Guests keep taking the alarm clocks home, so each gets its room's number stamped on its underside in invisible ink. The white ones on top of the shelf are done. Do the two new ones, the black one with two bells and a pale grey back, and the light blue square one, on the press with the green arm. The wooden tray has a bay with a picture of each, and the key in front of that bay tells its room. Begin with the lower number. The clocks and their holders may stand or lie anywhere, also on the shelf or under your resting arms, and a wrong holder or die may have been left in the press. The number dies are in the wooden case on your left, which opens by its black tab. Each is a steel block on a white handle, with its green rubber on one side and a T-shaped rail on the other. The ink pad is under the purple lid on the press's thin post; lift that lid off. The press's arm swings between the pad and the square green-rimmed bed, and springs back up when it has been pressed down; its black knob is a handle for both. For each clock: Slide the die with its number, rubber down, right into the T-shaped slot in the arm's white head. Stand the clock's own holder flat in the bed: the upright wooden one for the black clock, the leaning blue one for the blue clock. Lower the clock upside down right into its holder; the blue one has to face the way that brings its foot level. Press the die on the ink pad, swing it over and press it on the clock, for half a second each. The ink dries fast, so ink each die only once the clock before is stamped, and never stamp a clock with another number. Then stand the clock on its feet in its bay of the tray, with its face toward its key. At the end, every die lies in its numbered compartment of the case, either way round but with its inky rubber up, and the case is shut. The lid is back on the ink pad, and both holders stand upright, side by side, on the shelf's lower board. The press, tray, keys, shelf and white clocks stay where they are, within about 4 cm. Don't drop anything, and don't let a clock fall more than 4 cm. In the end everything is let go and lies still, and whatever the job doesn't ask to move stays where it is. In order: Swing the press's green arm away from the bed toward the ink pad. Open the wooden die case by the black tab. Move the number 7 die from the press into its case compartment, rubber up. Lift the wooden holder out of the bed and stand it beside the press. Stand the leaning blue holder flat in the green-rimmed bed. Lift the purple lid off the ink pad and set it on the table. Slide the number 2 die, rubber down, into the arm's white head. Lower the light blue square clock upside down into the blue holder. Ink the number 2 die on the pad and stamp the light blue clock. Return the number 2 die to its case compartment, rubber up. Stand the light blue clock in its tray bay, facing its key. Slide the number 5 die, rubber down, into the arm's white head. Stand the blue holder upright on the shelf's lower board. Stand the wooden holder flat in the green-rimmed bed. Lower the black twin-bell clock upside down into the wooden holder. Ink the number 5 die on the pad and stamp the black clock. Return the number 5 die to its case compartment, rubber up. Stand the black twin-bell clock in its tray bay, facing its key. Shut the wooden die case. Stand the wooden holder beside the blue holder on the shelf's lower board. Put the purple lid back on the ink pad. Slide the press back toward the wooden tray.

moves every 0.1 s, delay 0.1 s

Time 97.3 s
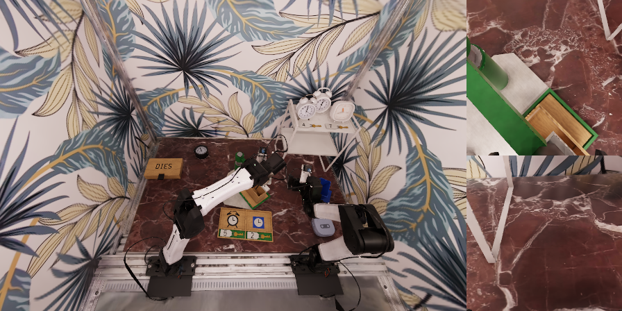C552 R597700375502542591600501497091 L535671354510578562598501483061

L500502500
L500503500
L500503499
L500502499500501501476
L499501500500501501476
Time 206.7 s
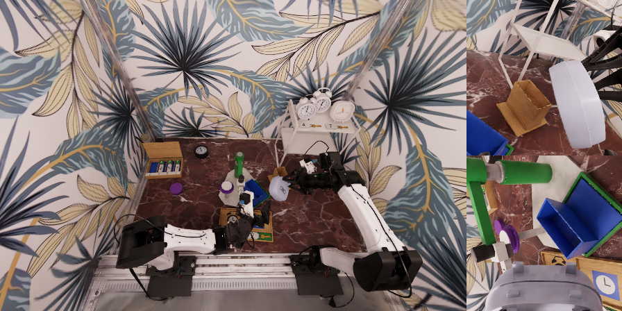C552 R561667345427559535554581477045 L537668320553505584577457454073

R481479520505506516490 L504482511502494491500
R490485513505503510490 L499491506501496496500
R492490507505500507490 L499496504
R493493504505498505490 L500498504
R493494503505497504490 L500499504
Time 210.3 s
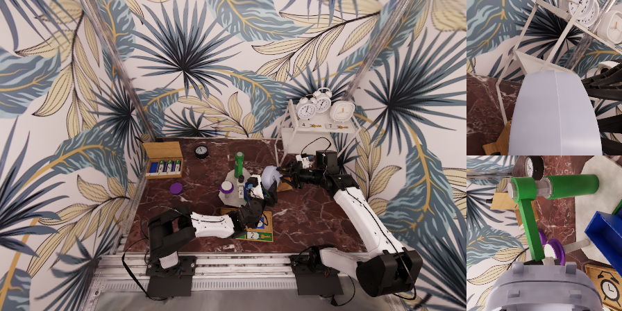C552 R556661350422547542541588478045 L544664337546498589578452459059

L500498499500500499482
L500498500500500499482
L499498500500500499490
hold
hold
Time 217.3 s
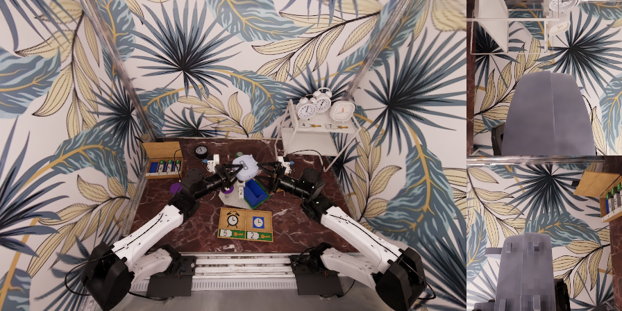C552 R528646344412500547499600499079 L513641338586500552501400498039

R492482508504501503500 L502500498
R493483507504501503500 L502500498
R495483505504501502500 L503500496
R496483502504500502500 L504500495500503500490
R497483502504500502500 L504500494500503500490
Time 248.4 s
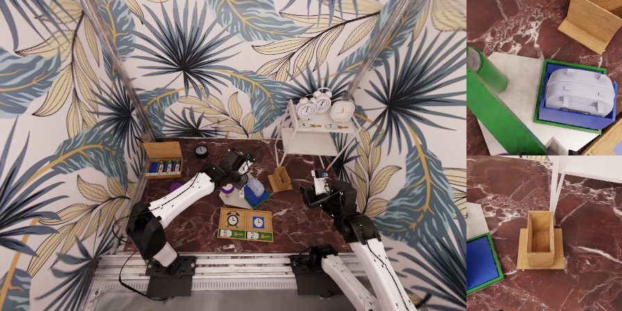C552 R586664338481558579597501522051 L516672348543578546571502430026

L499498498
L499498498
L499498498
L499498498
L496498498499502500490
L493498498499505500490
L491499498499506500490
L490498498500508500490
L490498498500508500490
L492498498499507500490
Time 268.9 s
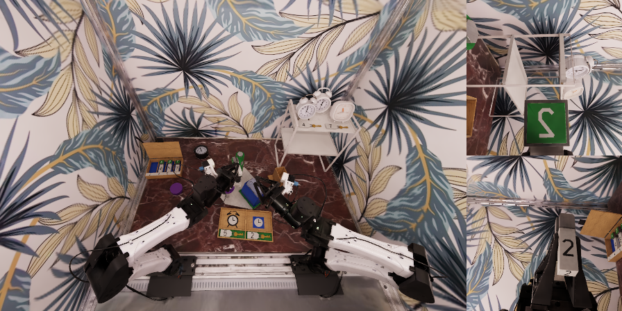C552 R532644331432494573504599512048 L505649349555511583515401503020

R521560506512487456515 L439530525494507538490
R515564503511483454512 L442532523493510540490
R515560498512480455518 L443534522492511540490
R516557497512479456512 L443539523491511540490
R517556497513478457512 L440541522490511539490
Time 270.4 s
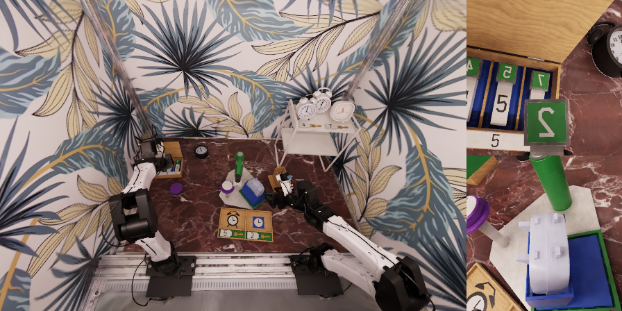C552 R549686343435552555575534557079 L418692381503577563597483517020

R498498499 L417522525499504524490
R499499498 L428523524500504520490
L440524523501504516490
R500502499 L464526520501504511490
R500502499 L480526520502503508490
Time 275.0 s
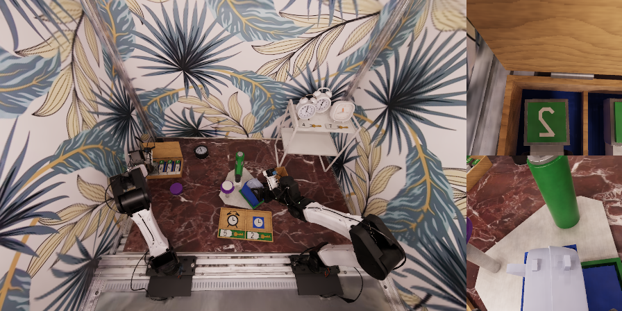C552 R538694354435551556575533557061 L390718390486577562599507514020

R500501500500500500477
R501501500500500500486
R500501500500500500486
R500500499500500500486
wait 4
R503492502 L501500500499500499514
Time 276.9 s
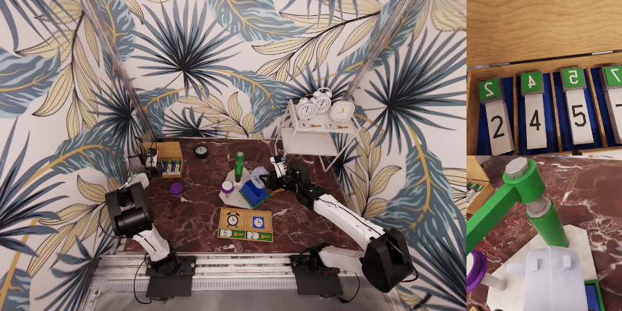C552 R544672361436550559577534555052 L410698377503562578599508490034

R495444488484501511490 L565431475535533513508
R486441482476504517490 L567431473536534513515
R483446479469507521490 L568432470537534513511
R481459478463508523490 L569435467537534512516
R479470476460508523490 L570438465536534512510
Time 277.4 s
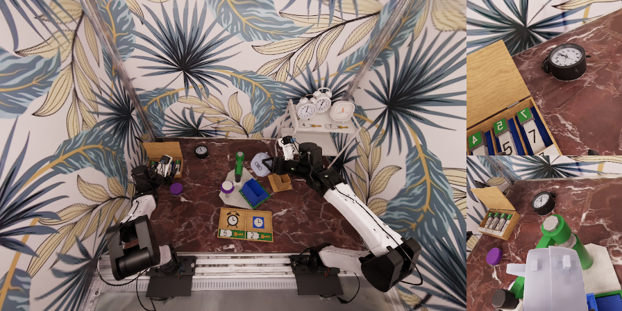C552 R541646360430546555571558541052 L434680365533531589586528459056

R479480476459508524490 L571440463536534512514
R478483476459509524490 L570442461536533511509
R478488477460509525490 L569445459535532511509
R477491478462509525490 L567448458535531510505
R478497479463509526490 L566450457535531510500
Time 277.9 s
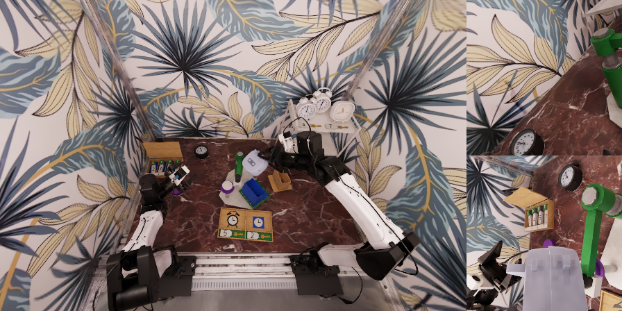C552 R534640354423547543552586500052 L462662353568503573559557443073

R477500481464509526490 L565454456535530509500
R479502485469508523490 L563460456534529509500
R482502487474507521490 L562463457535528508500
R487495490485504515490 L553468471529520506500
R492491492493502511490 L546472487523512504500
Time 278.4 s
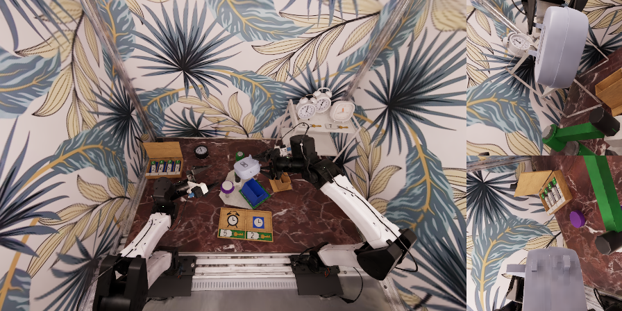C552 R527645349418543537528587460052 L490651337593490534528581448073

R495488492499499507490 L526479499516503502500
R496489492501498505490 L510485505510497500500
R497492492501497503490 L498489508506494499500
R497493492501497503490 L496489509505494499500
R498494493502497502490 L495489508504494499500
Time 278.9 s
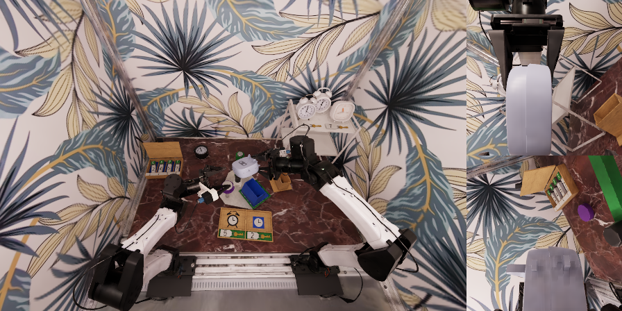C552 R526643348416540537523587458052 L498648335596489525522586455073

R498496495 L496490508504494499500
R499499498 L497490506503495499500
L497492504502497499500
R500502501 L498495502
L499498500
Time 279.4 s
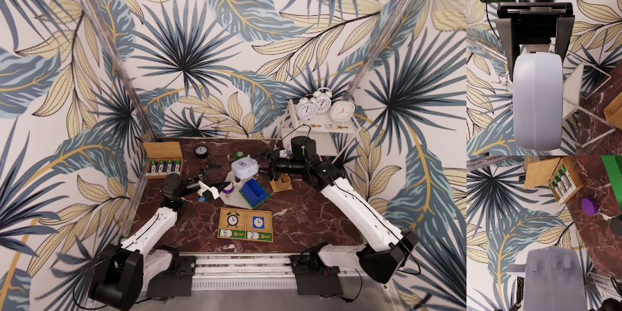C552 R525641347415538536523588459052 L497646337595487529525588459073

hold
hold
hold
hold
hold
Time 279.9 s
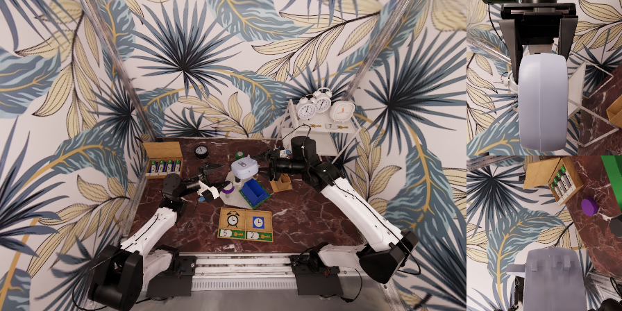C552 R525641347415538536523589460052 L497645337595487530525588459073

L509498503
L518496506500501500500
L516497506
L518501508
L516503508500500501500
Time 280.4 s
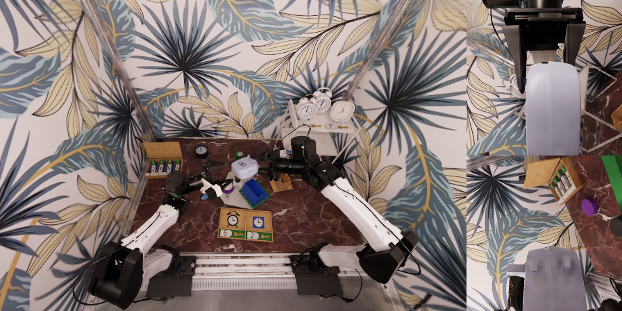C552 R525641347415538536523589460052 L500643339595486529525588460073

L518502508
L517501507
L514502506
L513503505
L510504505
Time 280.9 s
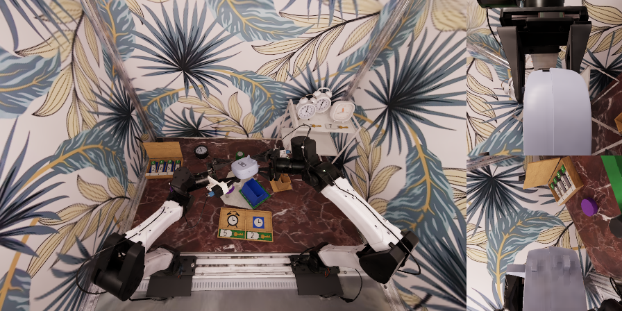C552 R525641347415538536523589460052 L506642341595486528525588461073

L510504505
L511504504
L512504504
L510504503
L507505503
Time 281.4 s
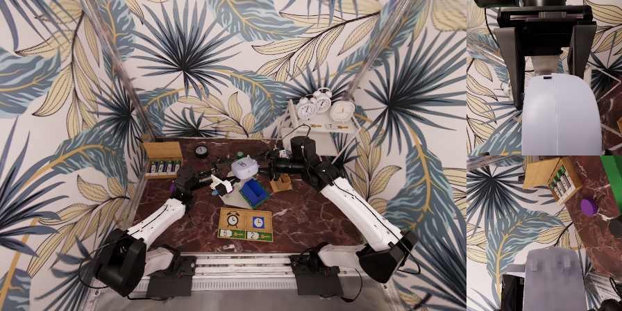C552 R525641347415538535523588460052 L509642342595486529525588461073

L505505502
L505505501
L505505500
L505505500499501500484
L503504500500501500484
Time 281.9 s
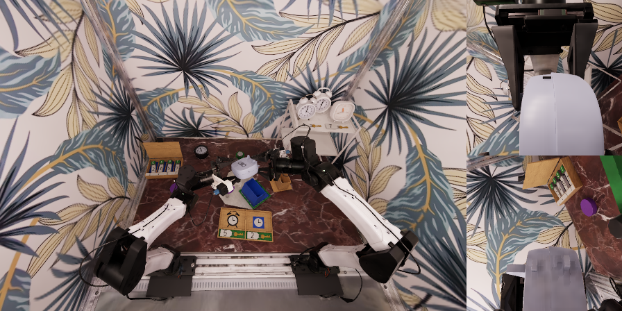C552 R525642347415539535523588459052 L509642342595486529525588460068

L502502501500500500490
hold
L500498499
L500498499
L499498499501500500483
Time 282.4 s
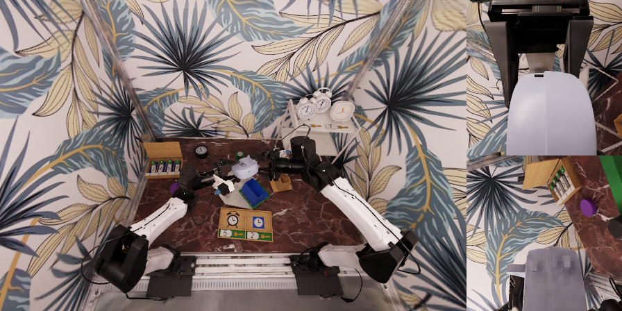C552 R525642347415539536523588459052 L510643343595487529524588459058

L499498499501500500483
L500499499501500500490
hold
hold
hold
L499499499500500500483
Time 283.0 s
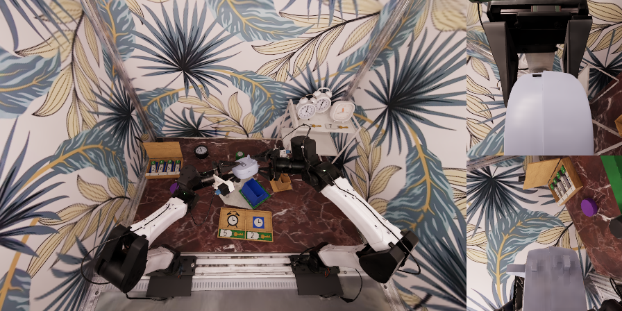C552 R525641347415539536523589460052 L510643343595487529524588460042

L499499499500500500483
L499499499500500500486
L499499499500500500486
L499499499500500500486
hold
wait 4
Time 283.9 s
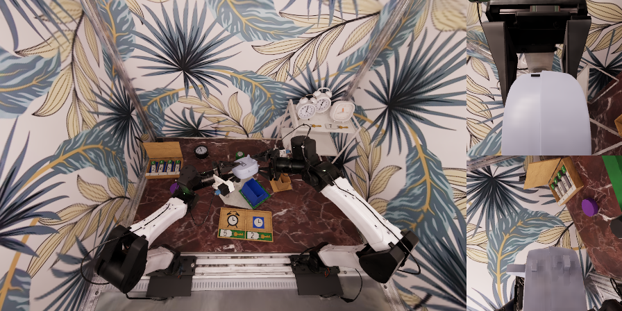C552 R525641347415538536523589460052 L510643342595487529524588460039

hold
hold
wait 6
R500501500499501500514
R500501500499501500506
hold
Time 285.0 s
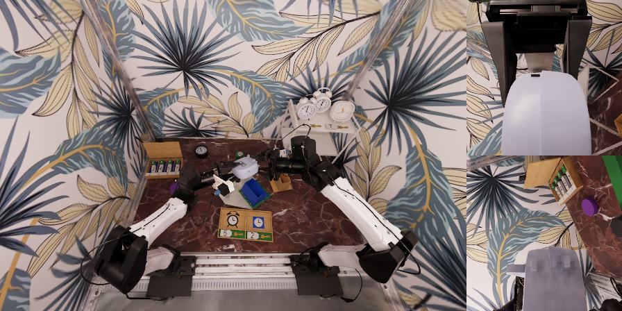C552 R525641347415538536523589460061 L510643342595487529524588460039

hold
L501502501
L501502501
L501502501
R500501499500500500520 L501502501
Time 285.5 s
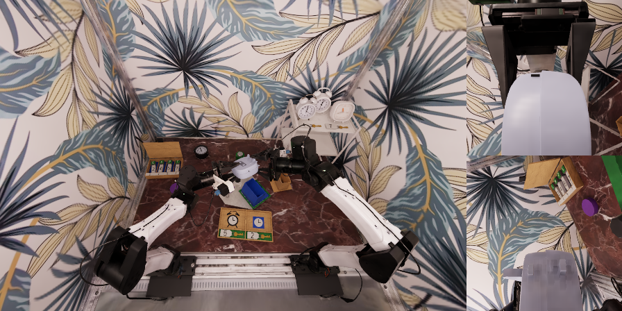C552 R525641347415538536522588459062 L510642342595487529525588460039

R500501499500499500520 L501502501
R500501499500499500511 L501502501
L501502501
L500502501
L500501501
R514494494
R529487488
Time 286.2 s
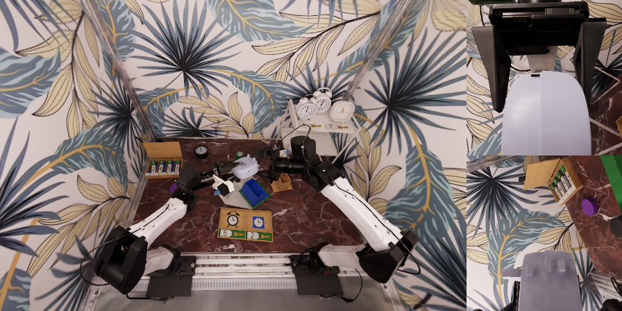C552 R526641347415539536523588459077 L510643342595487529524588460039

R548482480504499496500 L510512489497500502490
R561478474508498494500 L519523478494500505490
R556491477515495486500 L531540464487498511490
R546507483521491479500 L534550459482496517490
R537523489524489473500 L531555464477492523490
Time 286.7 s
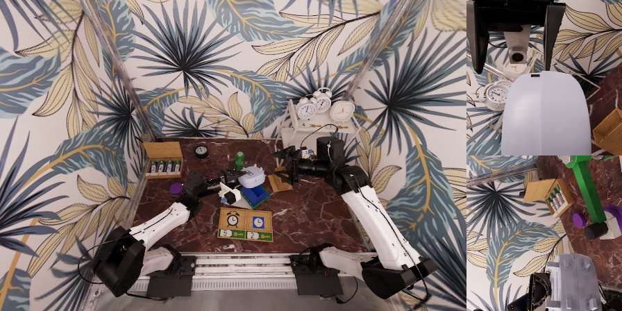C552 R548637344421543544531590468077 L520651330597496524516586451039

R536531494525489470500 L526561474473489529490
R540534497527491469500 L519563485471488533490
R542531499529492468500 L515555492470488534490
R542528501531492468500 L510549497469488534490
R541526503531492468500 L506549496468489534490
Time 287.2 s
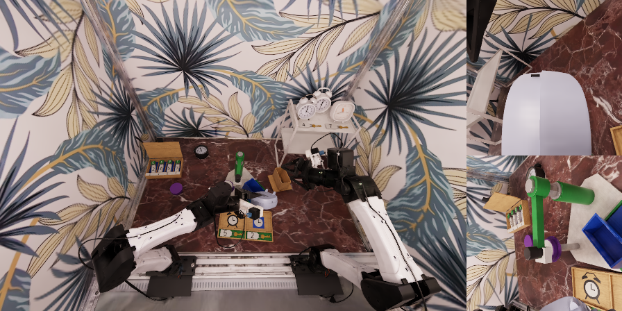C552 R565651342436555553566575501077 L533670320588542524491563423039

R541524506532492468500 L501547495467491534490
R541522508533492468500 L497545493467492534490
R541520509534492467500 L494541493466493534490
R540518510534492467500 L492538491466494534490
R539515511534491467500 L490536489465495534490
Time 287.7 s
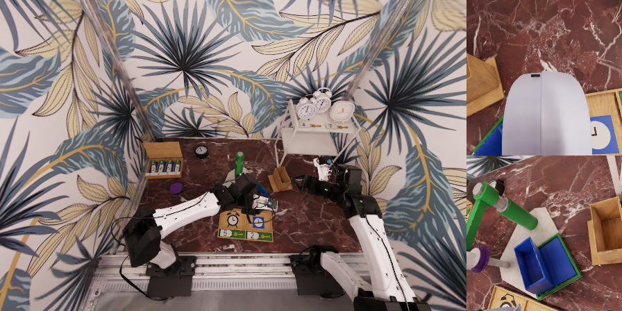C552 R580662343451556566585546524077 L537681322565575511483529406039

R539514511534491467500 L487535487464495534490
R532509510531491471500 L485533485463496534490
R523503508527490475500 L482530483462496534490
R510493508520490483500 L480533482467496529490
R502487507515492490500 L478536479472497524490
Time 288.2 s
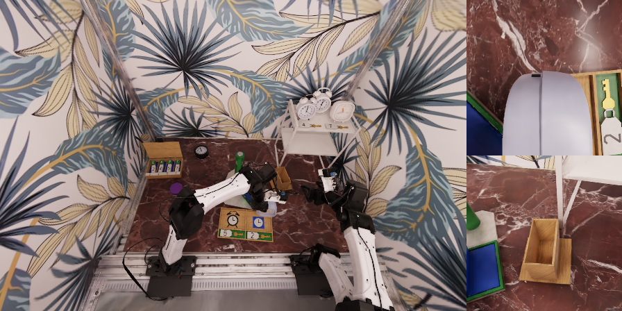C552 R593670345465549580593508536077 L541693325536592483485488402039

R497486505510494495500 L477531477479498517490
R497490502506496498500 L482523481485499511490
R498494501504497499500 L488514486490500506490
R498495501503497500500 L489512488492500504490
R498496500502498500500 L490511488492500504490
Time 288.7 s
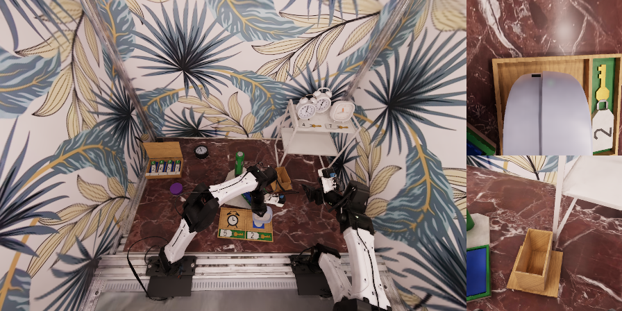C552 R593667346463545582591500541077 L538702322525593473489475404039

R499498500 L490509489492500504490
L492505490493500503490
L491505490493500503490
L491505490493500503490
L491505489493500504490
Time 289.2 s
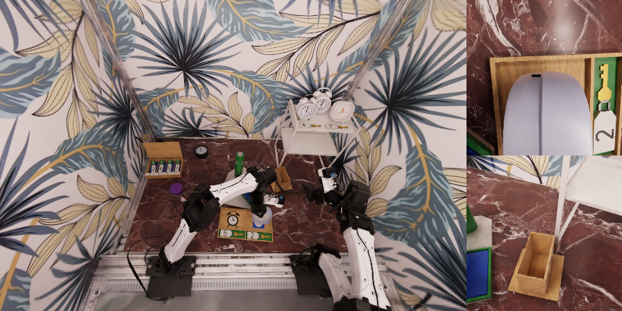C552 R592666346462544582591500542077 L538703322526593473489475404039

L491505489493500504490
L492505489494500504490
L492504492495500504490
L494504494497500503490
L494504496498500503490
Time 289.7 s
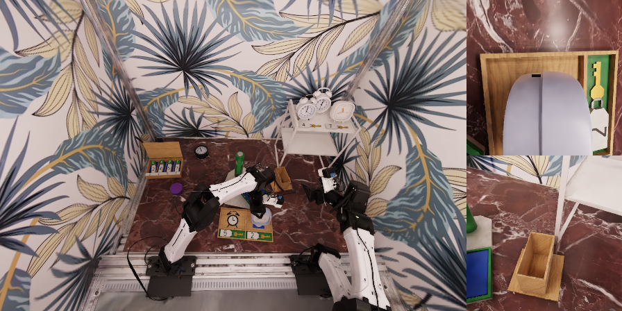C552 R592666346462544582591500542077 L536703320525591468490470405039

L496503497
L496503499
L496503499
L496503499
L497503499
L497503499
L497502499500500502514
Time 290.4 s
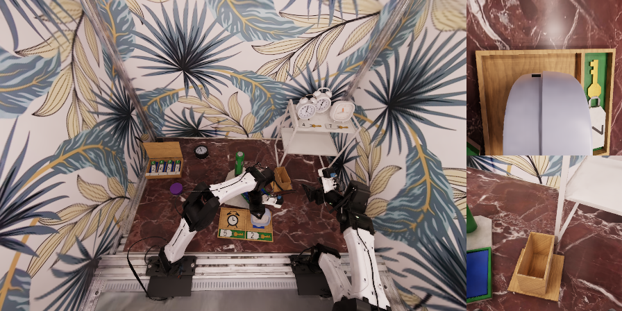C552 R592666346462544582591500542077 L536704320525591467490469405039

L497502499
L497502500
L506496505503500498491
L511491508504500495491
L511490507504500494494
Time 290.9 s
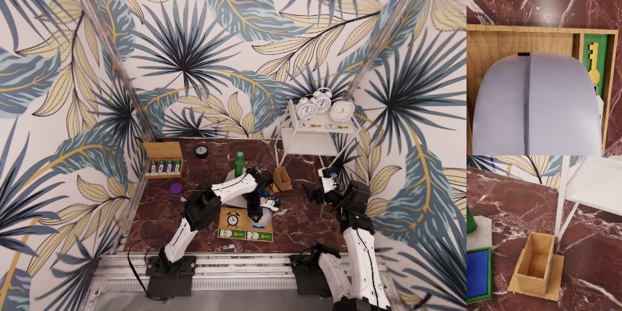C552 R592666346462544582591500542077 L532707318518592464493465407044

L511490507504500494500
L510492506503500495500
L508492504503500495500
L506493503502500496517
L503496501501500498517
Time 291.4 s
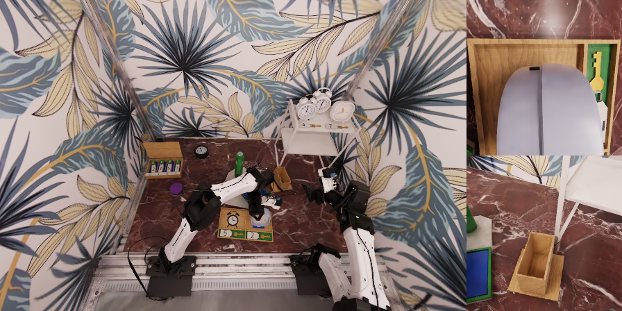C552 R592666346462544582591500542077 L535705320522592467491468406055

L501496500500500499510
L500496499
L500496499
L500496499
L497482504
L493469509
L488447512
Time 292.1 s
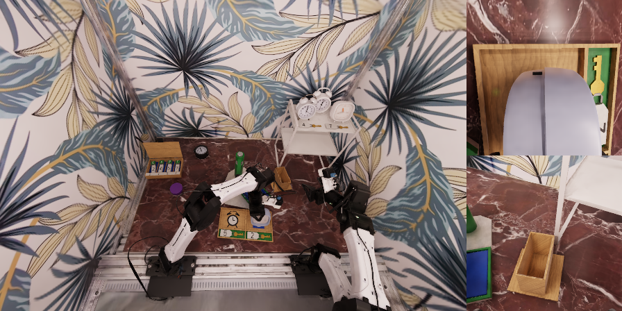C552 R592666346462544582591500542077 L536702321523592468491469405060

L481436510499499501500
R483507502493496501500 L468439493501489502500
R466514504485493501500 L457449474502480503500
R443522507475488501500 L437468480504470504500
R434530509468488501500 L432481502509463502500
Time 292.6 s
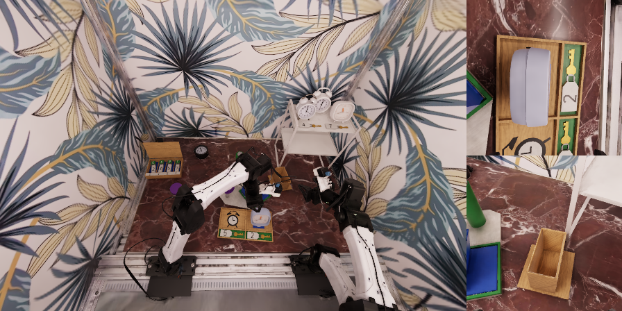C552 R579671348453555568585507553077 L522675316531592478507475403060

R432536509464489500507 L430499529511460501495
R434538507462491499507 L429512548512459501495
R435537505463491498505 L431518556512462502492
R434533504465490499500 L432519556512466501495
R446533502474494499500 L433518557513469501493
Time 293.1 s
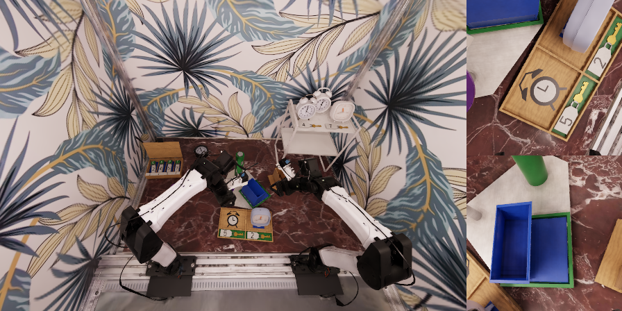C552 R550688353446580526575532558084 L492676329536593507553486417050

R459534500482497500500 L433519556513470501495
R477522495490499501500 L433519557512472501493
R487509498496500502500 L433520557512473501500
R492501501 L433520558512474501495
R493500500 L433520558512475501500
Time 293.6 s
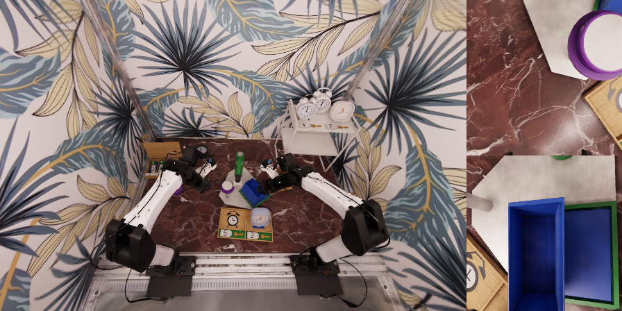C552 R544695352446583516575538555084 L468681345529591530580494440042

R493500499 L433521558512476501500
R493501498 L432525560511476502500
R494501498 L431528559509476502500
R495501498 L430528559509475501500
R497502498 L428525559510474501500
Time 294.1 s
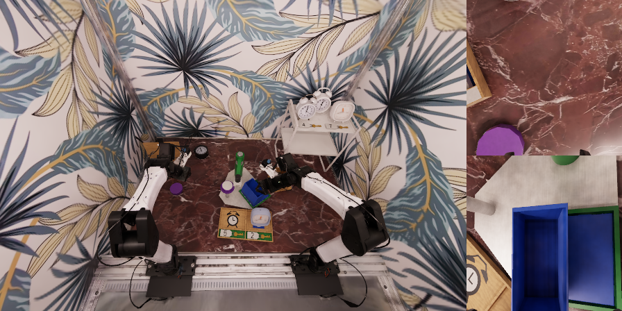C552 R543695352445582516574538555084 L443688364517586548595498469041

R498502498 L427521562512474501500
L428516563513474502500
L429515563513474502500
L446523550511480502500
L463531538508486502500
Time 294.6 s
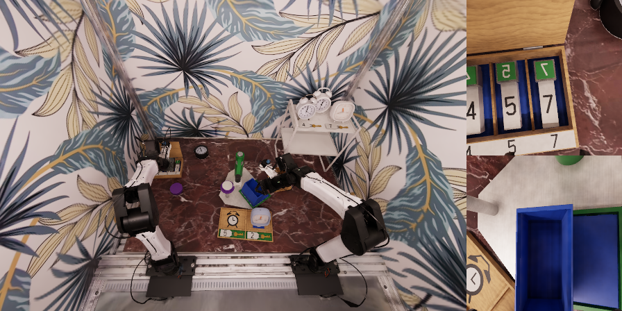C552 R542695352445582516573539555084 L419696383501581559600499499041

L479526523505492502500
L486518514503495502500
L488512508502496503500
L489511506501497503500
L490512504500497502500
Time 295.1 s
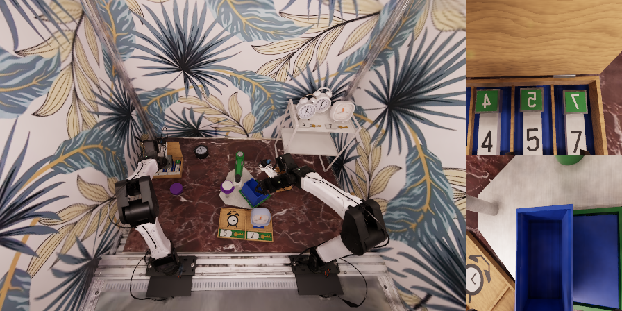C552 R542695352445582516573539555084 L417699388499578563600499503041

L490513503500497502500
L491513502499497502500
L493511500
L496507498
L499504498
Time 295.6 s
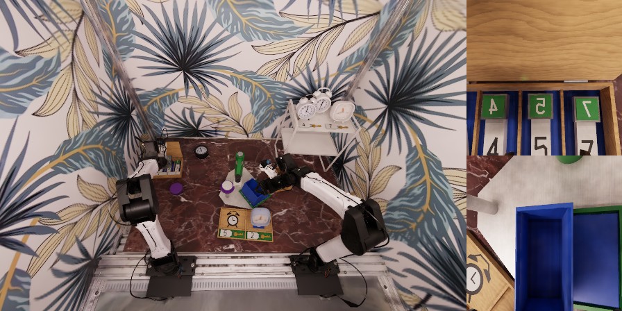C552 R542695352445582515573539555084 L414702389495578563600502506041

L500503498
L501502498
L501502498
hold
hold
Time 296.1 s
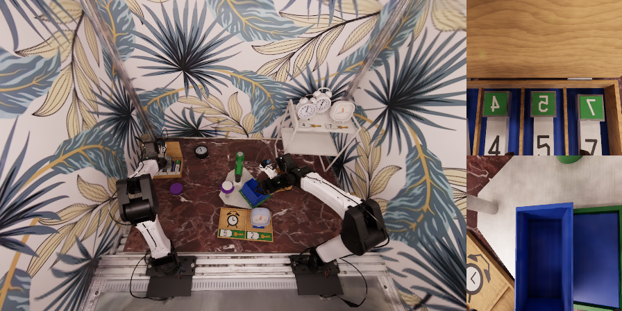C552 R542695352445582515573539555084 L414703389495578562600502506041

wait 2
R495508502 L499509504
R489516504 L498519508
R484523507 L497527510
R484523509 L497527510
R489514511 L498516508
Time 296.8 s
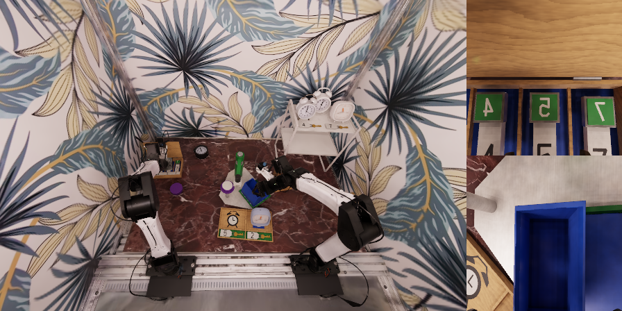C552 R538702351445582512572541555084 L414711390495580560600501506041

R491510512503502500500 L498509507
R492508512504502500500 L499506506503501500500
R492509511503502499500 L499508504
R496506508503502499500 L500508502
R497505508503502499500 L501507502
